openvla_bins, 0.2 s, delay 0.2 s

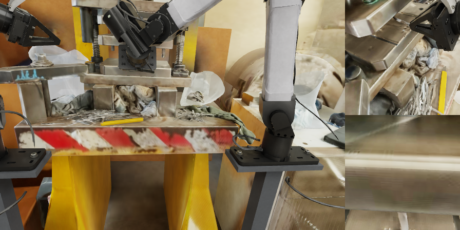R -109 -160 682, -17 -4 98, 99 -1 17, 4. L -291 -185 529, 65 15 75, 62 47 -63, 29. Camera 274, 6 -93 -37

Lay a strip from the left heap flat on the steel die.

128 126 127 129 127 129 0 128 128 128 128 128 128 81
